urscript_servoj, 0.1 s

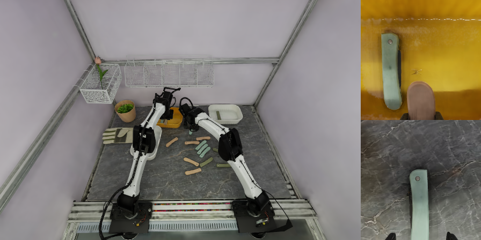R joints 35 146 136 -62 19 43, 491 -23 62, 42 -9 -90, -20 -98 0, 45. L joints -17 150 147 -66 -6 -9, 560 153 75, 36 -1 -93, -12 -99 -4, 23. Camera -124 70 875, 64 -1 -77, -2 -100 1
servoj([0.6100, 2.5564, 2.3685, -1.0744, 0.3237, 0.7541]) # right
rq_move(132) # right
servoj([-0.2977, 2.6140, 2.5629, -1.1543, -0.0987, -0.1518]) # left
rq_move(193) # left

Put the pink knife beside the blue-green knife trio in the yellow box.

servoj([0.5900, 2.6462, 2.3860, -0.9976, 0.3116, 0.7155]) # right
rq_move(129) # right
servoj([-0.3145, 2.6406, 2.5220, -1.1157, -0.0771, -0.1892]) # left
rq_move(255) # left
